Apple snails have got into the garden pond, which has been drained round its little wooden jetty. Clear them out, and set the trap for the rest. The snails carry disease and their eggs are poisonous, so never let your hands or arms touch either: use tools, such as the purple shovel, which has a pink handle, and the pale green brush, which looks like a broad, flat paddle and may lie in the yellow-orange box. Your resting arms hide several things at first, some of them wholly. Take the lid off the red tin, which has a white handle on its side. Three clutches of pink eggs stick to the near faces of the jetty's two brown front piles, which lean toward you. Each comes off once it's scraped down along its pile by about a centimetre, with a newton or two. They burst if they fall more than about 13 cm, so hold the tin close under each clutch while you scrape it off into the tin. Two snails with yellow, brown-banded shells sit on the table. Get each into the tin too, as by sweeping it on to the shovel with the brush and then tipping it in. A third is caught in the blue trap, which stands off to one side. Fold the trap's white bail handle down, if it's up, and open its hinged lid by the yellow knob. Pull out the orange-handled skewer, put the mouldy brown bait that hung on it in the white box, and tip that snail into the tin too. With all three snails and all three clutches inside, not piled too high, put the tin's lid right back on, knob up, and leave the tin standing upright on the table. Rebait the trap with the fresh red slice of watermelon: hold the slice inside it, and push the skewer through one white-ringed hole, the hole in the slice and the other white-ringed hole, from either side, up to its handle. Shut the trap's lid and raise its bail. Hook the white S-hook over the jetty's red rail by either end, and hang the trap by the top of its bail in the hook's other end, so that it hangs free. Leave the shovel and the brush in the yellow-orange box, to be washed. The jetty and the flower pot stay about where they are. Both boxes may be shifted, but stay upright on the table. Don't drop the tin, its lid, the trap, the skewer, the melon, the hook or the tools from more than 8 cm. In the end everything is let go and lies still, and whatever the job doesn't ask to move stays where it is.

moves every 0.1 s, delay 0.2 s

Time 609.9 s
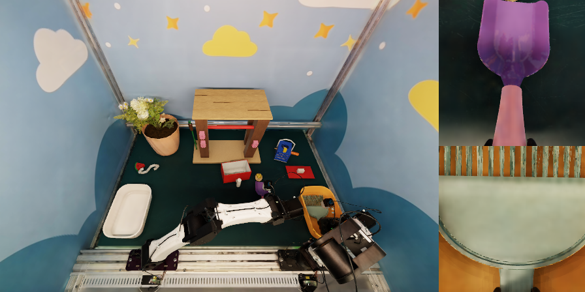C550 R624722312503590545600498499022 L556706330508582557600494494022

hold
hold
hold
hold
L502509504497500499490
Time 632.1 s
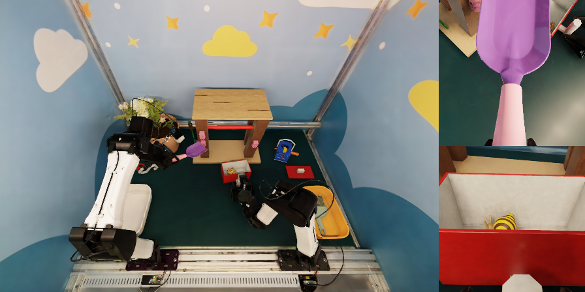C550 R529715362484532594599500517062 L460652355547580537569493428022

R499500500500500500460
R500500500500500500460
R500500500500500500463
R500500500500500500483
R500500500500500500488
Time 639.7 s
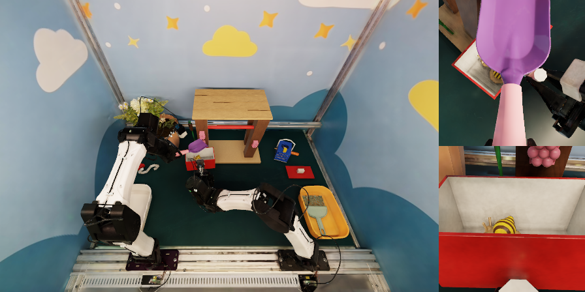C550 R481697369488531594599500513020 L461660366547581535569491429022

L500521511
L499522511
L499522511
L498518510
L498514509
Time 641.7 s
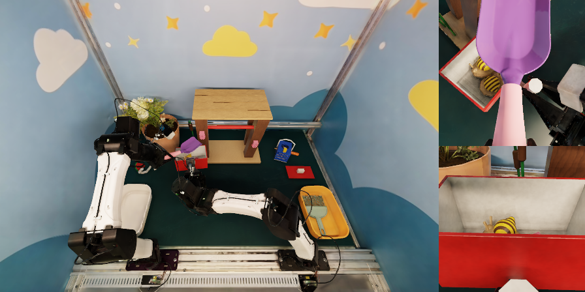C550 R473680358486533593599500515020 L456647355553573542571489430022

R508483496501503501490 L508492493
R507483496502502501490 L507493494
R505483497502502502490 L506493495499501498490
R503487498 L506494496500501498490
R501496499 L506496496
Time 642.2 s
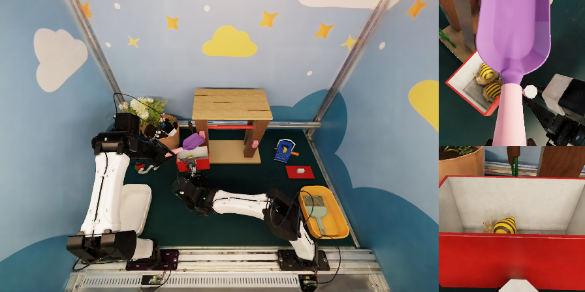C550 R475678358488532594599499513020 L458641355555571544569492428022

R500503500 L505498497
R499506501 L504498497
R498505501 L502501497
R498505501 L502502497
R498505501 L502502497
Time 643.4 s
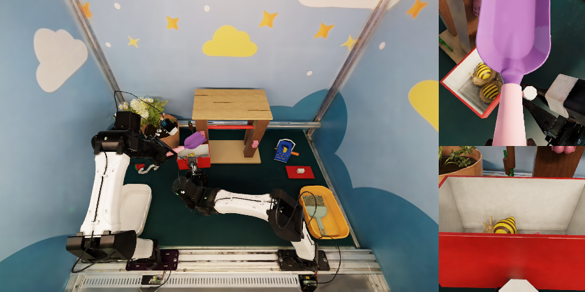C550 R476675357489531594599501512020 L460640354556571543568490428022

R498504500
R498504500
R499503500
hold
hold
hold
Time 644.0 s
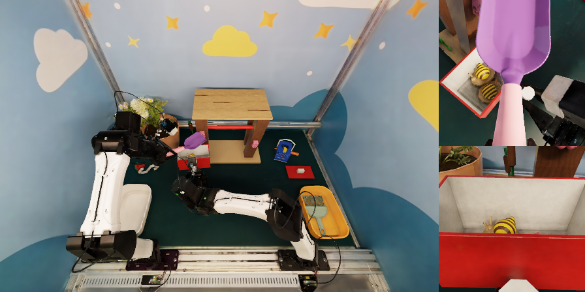C550 R475676357489532594599500512020 L460641354556571543568490428022

R500500508 L503502510
R501501516 L505504520
R501501523 L505503526
R502501527 L503502527
R504500523 L500499518503499501490
R502498516 L499497510504499501490
R500497508 L499496506503499501490
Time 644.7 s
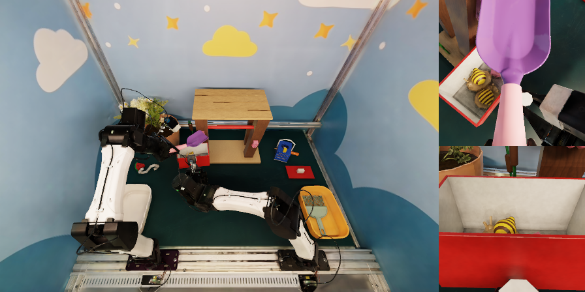C550 R475678363489533594599499512020 L461643360557571541568487427022

R498496505 L499497505503499501490
R498496503 L499503506
R498497503 L499509508
R499497503 L499515508
R499497503 L498518508
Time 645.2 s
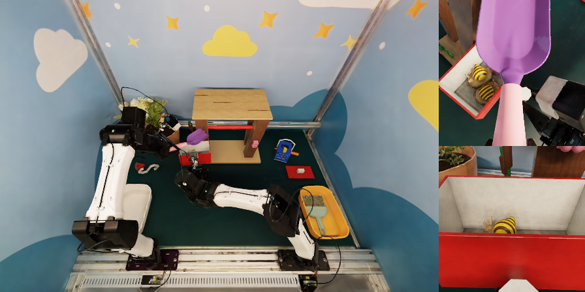C550 R476678365489533594599499512020 L461643361557570542567489427022

R499498502 L498516508
L498515508503499501490
L497516508503499502490
L497515508504499502490
L497510507504499502490
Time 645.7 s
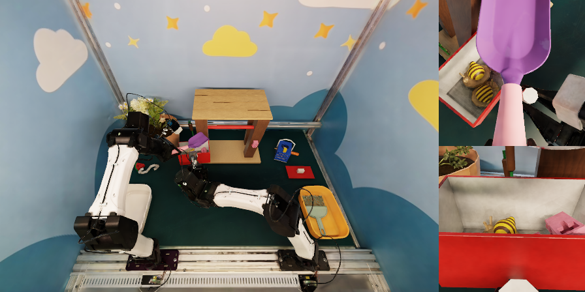C550 R475677365488532594599500512020 L462651363558571540567487427022

L497506506504498502490
L497501505504498502490
L497500504504498502490
R501500489 L500494491504499502490
R502501477 L503488478503499502490
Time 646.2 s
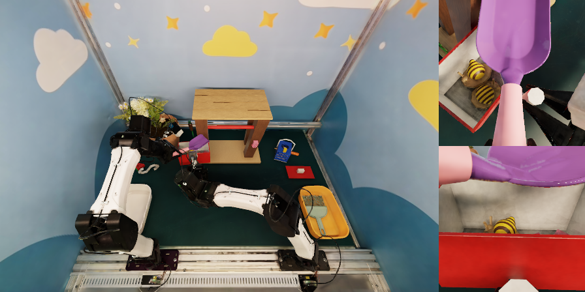C550 R475677365488532594599500512020 L462654364558571540567487427022

R504501478 L503487478503499502490
R519505479501501501490 L516493484501501503490
R534503484503501503490 L527504493498502504490
R548500490505502505490 L537511500496503505490
R535486495506502507490 L523509505497500504490
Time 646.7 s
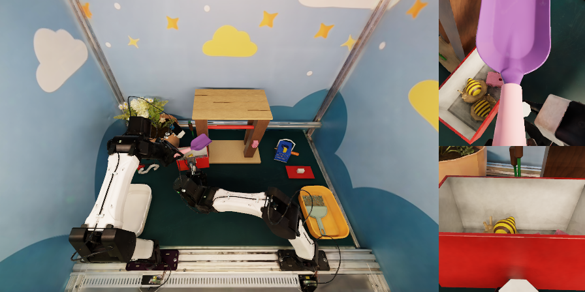C550 R477685359487534593599497515020 L468649358559570541564490424022

R533479500507502510490 L521507511499498504490
R535480501508501511490 L524504513500498504490
R545489498508500509490 L535503513501500504490
R535490499506500507490 L527502512501500504490
R532491500506500508490 L525503514501499504490
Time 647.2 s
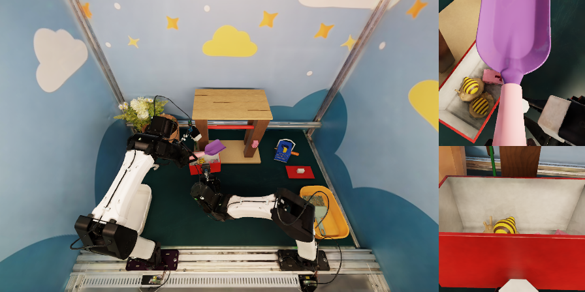C550 R492688358487529595599500514020 L483652358560573532558488420022

R532490499506499509490 L527503514502499504490
R541494498506498509490 L535503514502500504490
R532492499505498507490 L527504511501500504490
R532491501505499507490 L526503513501500504490
R532492501504499506490 L528503514501500504490
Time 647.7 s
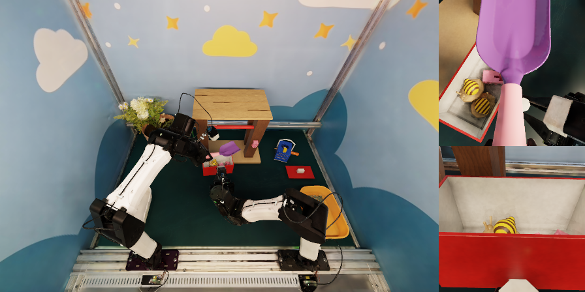C550 R507692359487526596599503512020 L498654359560576527553488416022

R540496500503500505490 L535505513501501504490
R530495499502499504490 L526507508500500504490
R531496501501501503490 L525509507499500505490
R532498501499501502490 L527507509499500505490
R537501501498502500490 L533506511500501505490
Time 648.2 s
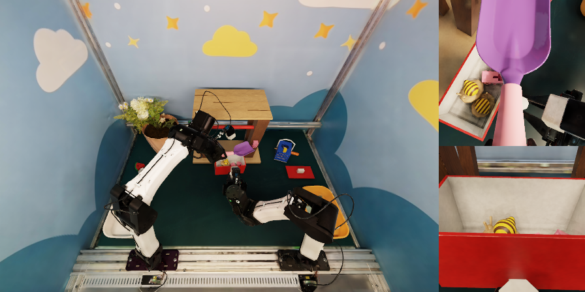C550 R520694361490525596599504509020 L510655362559577524549489414022

R531501501 L526509507499501505490
R528502501498501499490 L511510504499499505490
R523503499498500499490 L498507504499497504490
R521502498498500499490 L493504505500496504490
R520501497498500499490 L494503506501497503490
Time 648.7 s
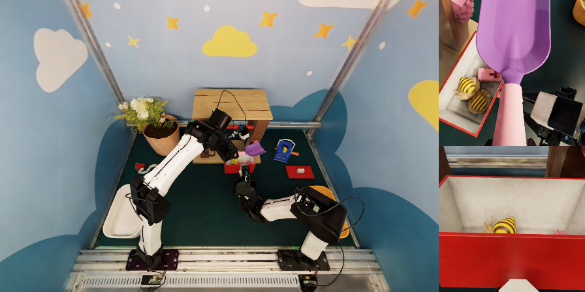C550 R531696364495528596600502505020 L521656364559578520545489412022

R517501497498500499490 L495503506501497503490
R515501496 L495504506501497503490
R514503495497499499490 L496503506501497502490
R514503495497500498490 L497503505
R513503495497500498490 L498502504
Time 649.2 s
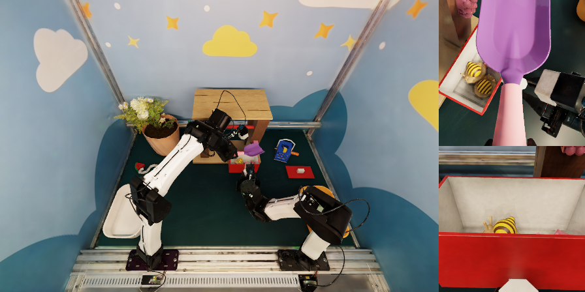C550 R536697365497529596600501503020 L520656364557579522547490412022

R513503495 L499502503
R511503494 L500502502
R509502493
R506500493
R505499493
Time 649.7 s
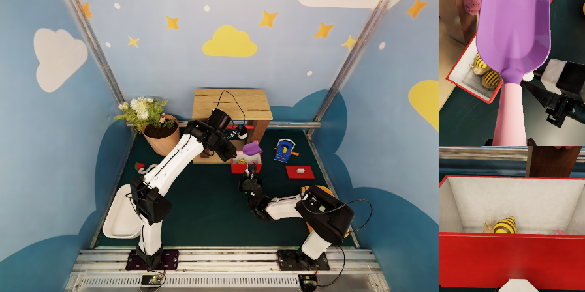C550 R539699366499531595600499502020 L520657365556580523549491413022

R505498493
R504499495
R502500498
R501502499
R501502499
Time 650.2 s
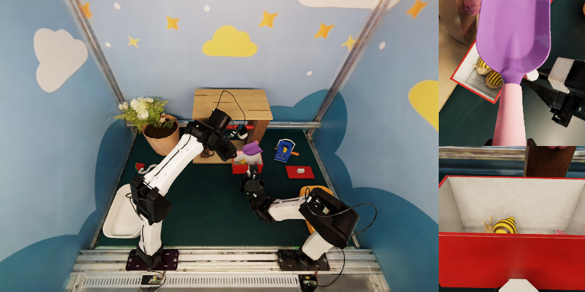C550 R540698364497531595600500503020 L520656365556579523548491413022

hold
hold
hold
hold
hold
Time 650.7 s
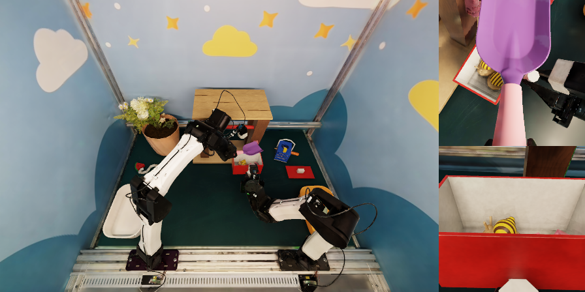C550 R540698364497532595600499503020 L520656365556579523548491413022

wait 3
R515499502 L501503509
R529498503 L502506519
R541497504501501500490 L502505523
R540494505 L502501521
R528492510503498502490 L501495509
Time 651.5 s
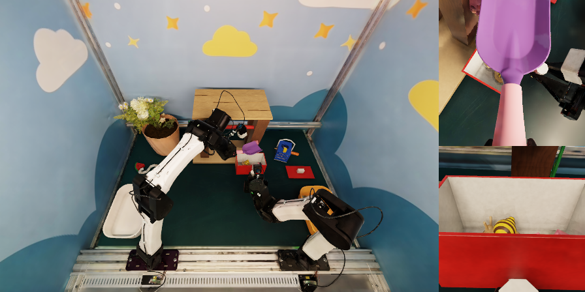C550 R550699365501534594600498500020 L520660371555580523550490414022

R519491514504497503490 L501491500501503498490
R506491519504496503490 L501491499502502498490
R497492520504495503490 L501492499502502499490
R491493516503495502490 L501492499502502499490
R489493513503496502490 L501492499502502499490
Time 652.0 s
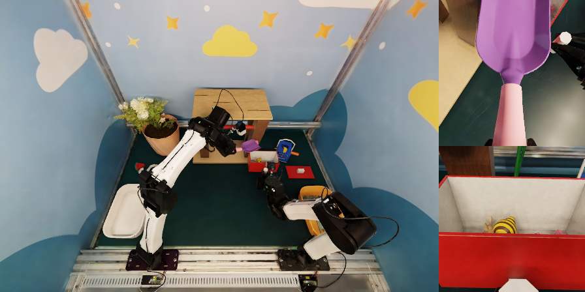C550 R562699369503534594600498498020 L520661373556580522550489414022

R490493510504497502490 L501493499
R492494509503498502490 L501494499
R492494509503498502490 L500502501
R493494508503498502490 L500509503
R494494507503499502490 L500516504
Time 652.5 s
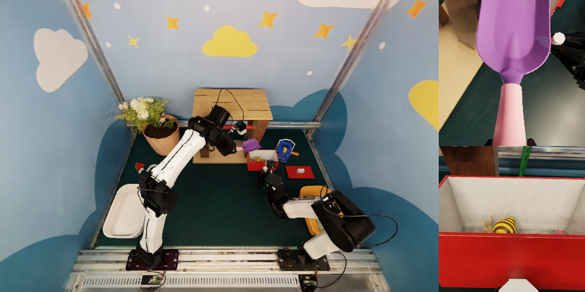C550 R560698370500534594600499500020 L520659373557579523549490413022

R496495505503499501490 L500519505
R498496503 L500517506
R499498501 L499513506
L500511506503499498490
L500510506503500498490
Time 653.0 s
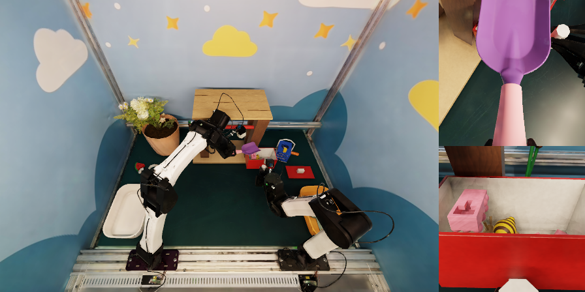C550 R559697372499531595600500502020 L520667375556581520548489413022

L499509504
L498509504
L497509504
L497509503
R500501494 L496506497
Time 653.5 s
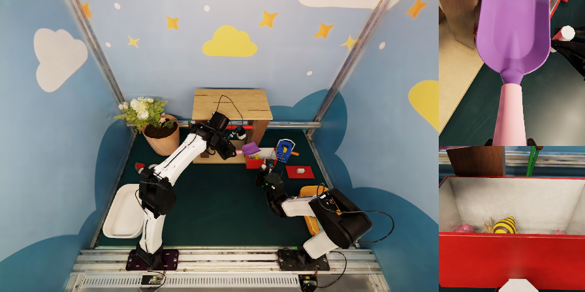C550 R559697372499531595600500502020 L521668375558579522547490412022

R500501489 L496504492
R501501486 L496502489
R502501486 L496500489
R502499486 L497495489
R503498486 L497491488
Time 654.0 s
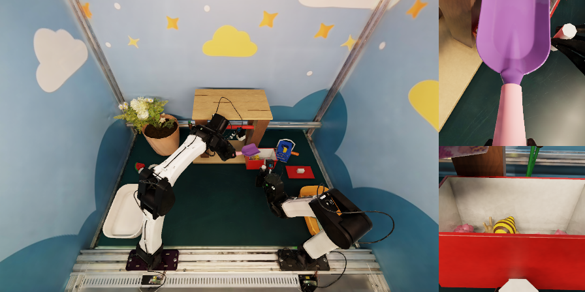C550 R559698370498532595600499502020 L521671374557579521547490412022

R504499485 L496489486
R504500484 L497488485
R504501485 L497488484
R504501486 L498490487
R505502489 L497493490
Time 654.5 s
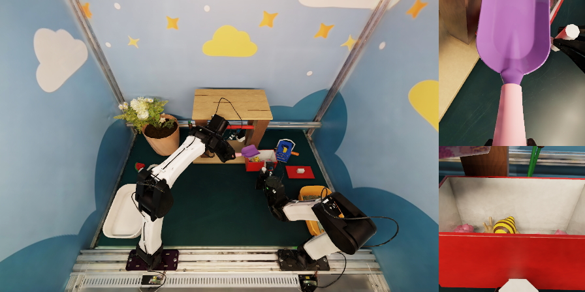C550 R558697367497531595600499503020 L520669372558579521547489412022

R505502491 L497495493501497501490
R505503492 L496496494501497501490
R505503492 L496495494
R505503492 L497494494
R504502494 L498493496
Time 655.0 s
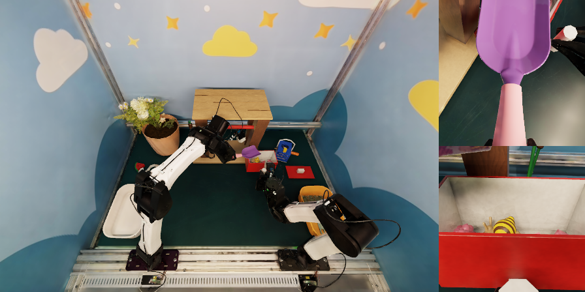C550 R558697366498530595600499502020 L520669370557579521548489413022

R502502497 L499495498
R501502498
R501504498 L500503501
R501503499 L500503501
R500502499 L501502501
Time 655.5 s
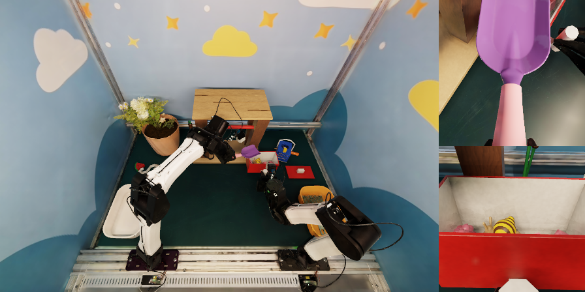C550 R559696365499530595600500501020 L519667369557579524549491413022

R500501500 L501502501
L501502501
L501502500
hold
hold
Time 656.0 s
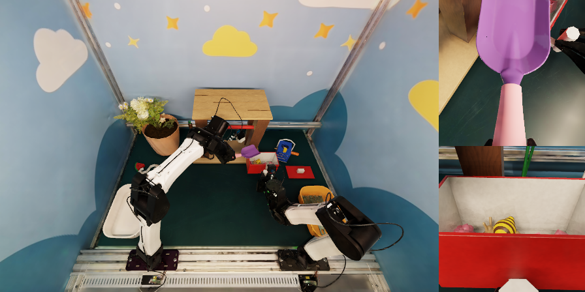C550 R559697364499531595600500501020 L519667369557579524549491413022

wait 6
R495503498500508501490
R491507496500515501490
R487511495499521501490
R490513496499526500490
R497514495499530500490
R502515493499532499490
R505518490498533497490
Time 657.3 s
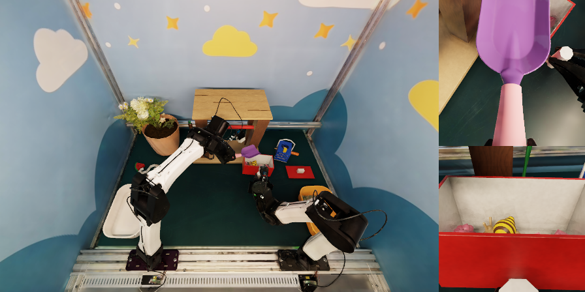C550 R550699363514531594599503484020 L520667369557579524549491413022

R506520487497533496490
R509520485497530493490 L491513498500502499490
R514520482496527491490 L482523495501503497490
R519518480496525488490 L473530490501504495490
R523513481497519486490 L477509495504503493490
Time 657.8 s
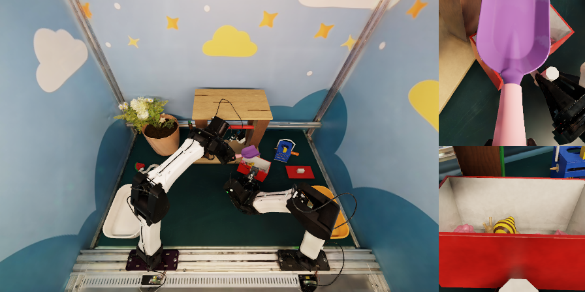C550 R542703363539536585588512454020 L519674368556580521548489413022

R524512482498514485490 L481495499509504489490
R525512483498509484490 L484494499511506487490
R521514488499507483490 L478506493509507488490
R516510491499505484490 L483503496508506490490
R514508493499503484490 L484504497508506490490
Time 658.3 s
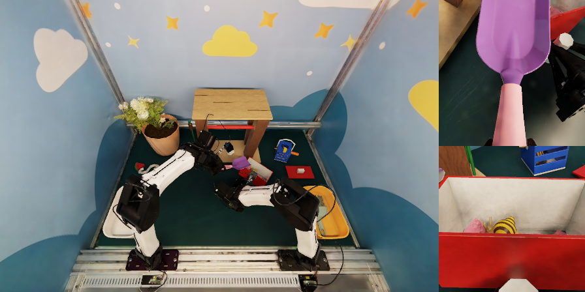C550 R543710360552540576579511440020 L507687364560578519546486412022

R514512493498502486490 L484504496509507489490
R514517492497501486490 L478510493508507489490
R514516492496501486490 L482504496508506491490
R514515492495501487490 L484504496508506490490
R514513491494501488490 L483505495509507490490
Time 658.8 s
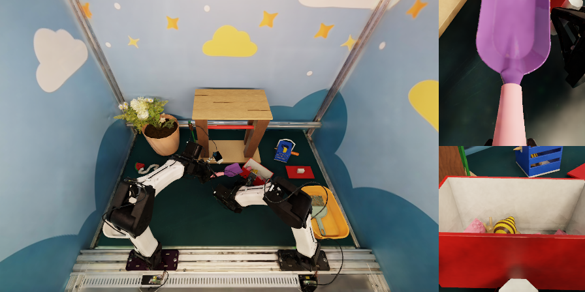C550 R544712361555534576578511439020 L498698361566573518542484411022

R514513491494501489490 L478512492508507489490
R514513491494501489490 L482507494507506491490
R514513491494501489490 L484507494508507491490
R513512492494501490490 L484509494508508490490
R511509492493501492490 L479517491506508490490
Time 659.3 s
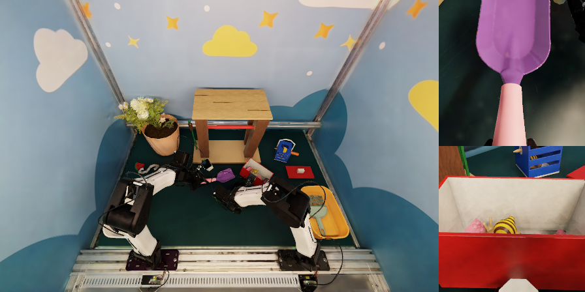C550 R544713361556532577578510439020 L490706359572567519538485409022

R509507493493500494490 L482516491504507492490
R507506494494500496490 L488517491504507493490
R505505496496500497490 L494514492504507494490
R503504497497500498490 L494514493503505494490
R501503498 L494513493502504495490
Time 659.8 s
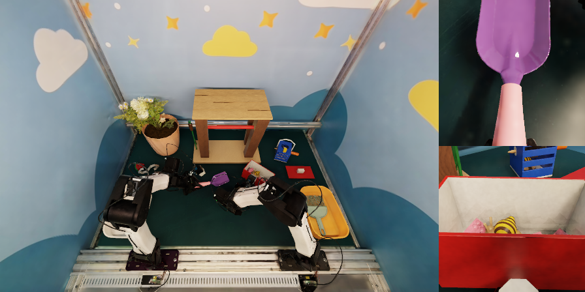C550 R546714359558531575579503438020 L482714357577562518532488406022

R500502499 L496507494502503495490
L499505495501503495490
L500504495501503496490
L500506495500502496490
L499507494499502497490
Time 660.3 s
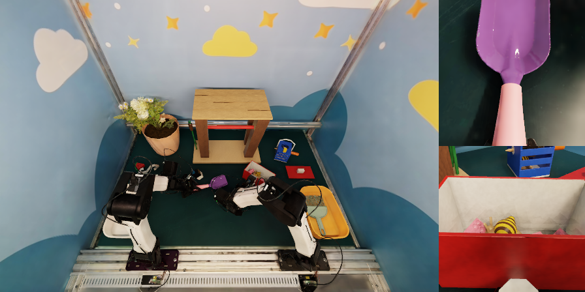C550 R547715359559531575579500438020 L481719356578559518530489405022

L499507494499501497490
L499506494499501497490
L500504494499501497490
L500501494498501497490
L499500494498501497490
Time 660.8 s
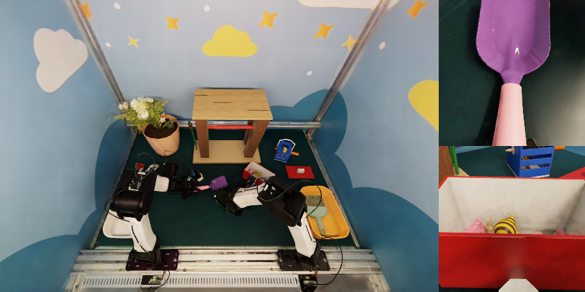C550 R547715359559531575579500438020 L481722356579559518529490405022

L499500493498501497490
L499500493498501497490
L499500493498501497490
L499499494498501498490
L500499496
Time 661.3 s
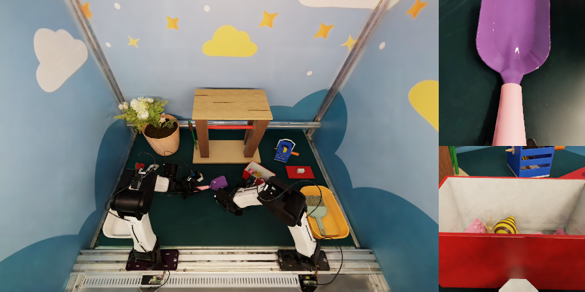C550 R547715359559531575579500438020 L481722356579558518529490405022

L501500496
L500500497
L500500498
hold
hold
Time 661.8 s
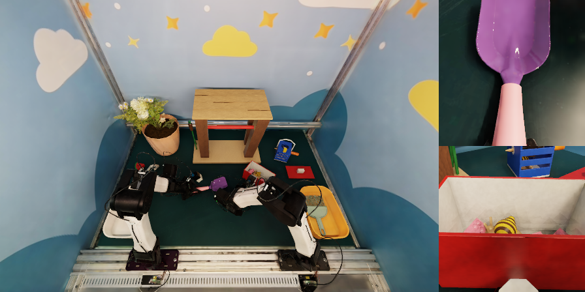C550 R547715359559531575579500438020 L481722355580557517528488405022

hold
hold
hold
R500500500500500501514 L500499501500500500521
R500500500500500501507 L500499501500500500521
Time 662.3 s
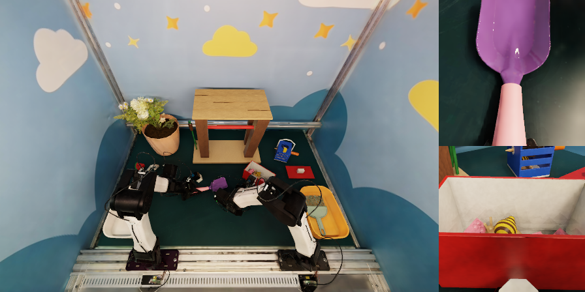C550 R547715359559531575579500438020 L481722355580557516528488405022

L500500501500500500517
R500492502502500497500 L499501502
R501490503503499495500 L499501502
R501490503503499495500 L499501502
R501490503503499495500 L499501502
